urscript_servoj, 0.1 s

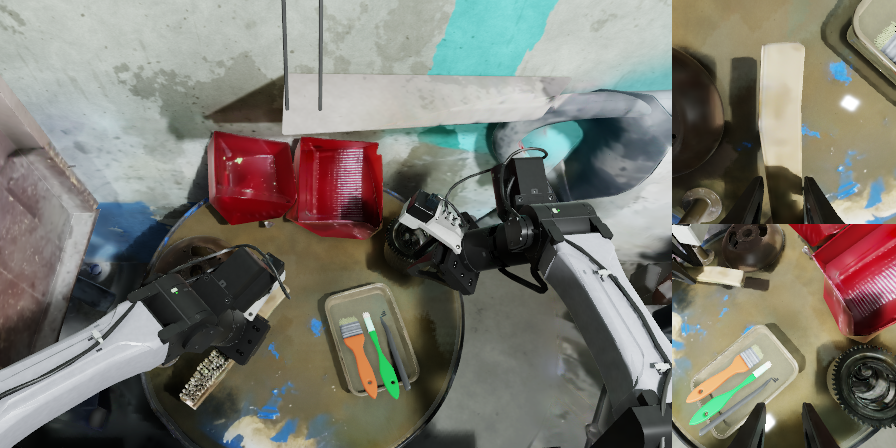R joints 5 86 71 -58 -38 -53, 304 -174 175, 17 64 -75, 91 -40 -14, 27. L joints -47 86 61 -48 -2 -11, 226 86 96, 22 -17 -96, -58 -82 1, 30. Camera -3 -22 855, 48 -4 -88, -1 -100 3
servoj([0.0887, 1.5038, 1.2392, -1.0095, -0.6644, -0.9191]) # right
rq_move(180) # right
servoj([-0.8158, 1.5004, 1.0662, -0.8424, -0.0361, -0.1955]) # left
rq_move(171) # left

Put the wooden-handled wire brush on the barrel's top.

servoj([0.1569, 1.6471, 1.2550, -0.9825, -0.8038, -1.1466]) # right
rq_move(184) # right
servoj([-0.8187, 1.4792, 0.9192, -0.6633, -0.1351, -0.4012]) # left
rq_move(255) # left
